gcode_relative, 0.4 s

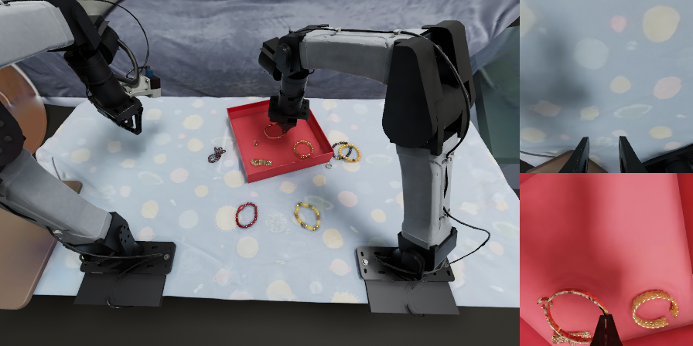R 350 -52 55, 3 2 -100, -10 -99 -3, 3. L 290 338 120, -3 0 -100, -57 -82 1, 29. Camera -80 9 548, 50 1 -87, 2 -100 0

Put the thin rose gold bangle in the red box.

T1 G91 G1 X-0.4 Y-0.4 Z-0.8 A-0.1 B0.0 C0.3 S0.0
T2 G91 G1 X0.0 Y0.0 Z0.0 A0.0 B0.0 C0.0 S29.9
